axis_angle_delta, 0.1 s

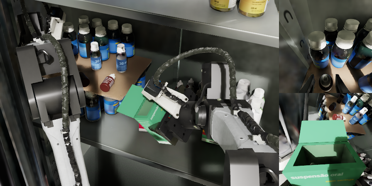R 299 101 175, 34 77 -54, 91 -14 38, 78. L 468 477 177, 90 17 -41, 17 -98 -3, 37. Camera -271 -94 709, 72 32 -62, 40 -92 0

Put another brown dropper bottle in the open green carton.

right gripper: 7.1
left position: 0.6 0.1 -1.2; rotation: -0.95 0.27 0.18 2.2; gripper: 3.8
